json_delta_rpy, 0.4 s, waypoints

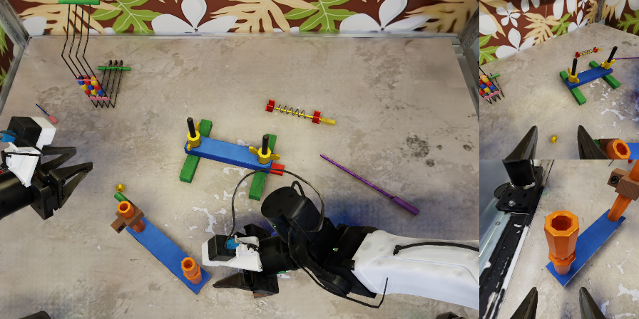R 132 36 72, -10 82 -56, 99 10 -3, 40. L 278 263 188, 69 -60 -41, -65 -76 1, 40. Camera -6 -5 720, 48 1 -88, 1 -100 -1

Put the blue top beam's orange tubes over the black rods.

{"right": {"position": {"x": 0.1, "y": 18.2, "z": 12.0}, "rotation": {"roll": 4.4, "pitch": -1.3, "yaw": -0.8}, "grip": 0.44}, "left": {"position": {"x": 0.0, "y": -0.2, "z": 0.0}}}
